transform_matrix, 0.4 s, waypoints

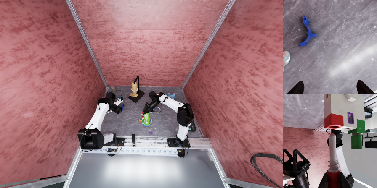R 217 26 187, -48 74 -47, -85 -53 2, 15. L 256 278 167, 26 -18 -95, -51 -86 2, 74. Camera -130 52 873, 64 0 -77, 1 -100 1
right matrix: 0.233 -0.846 -0.479 0.217 -0.407 -0.532 0.742 0.026 -0.883 0.022 -0.469 0.187; gripper: 0.015
left matrix: 0.816 -0.515 0.265 0.256 -0.481 -0.857 -0.184 0.278 0.322 0.023 -0.947 0.167; gripper: 0.074

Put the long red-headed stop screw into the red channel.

right matrix: 0.206 -0.841 -0.500 0.214 -0.361 -0.540 0.760 0.025 -0.910 0.024 -0.414 0.172; gripper: 0.000
left matrix: 0.814 -0.516 0.266 0.256 -0.483 -0.856 -0.184 0.279 0.323 0.022 -0.946 0.167; gripper: 0.075
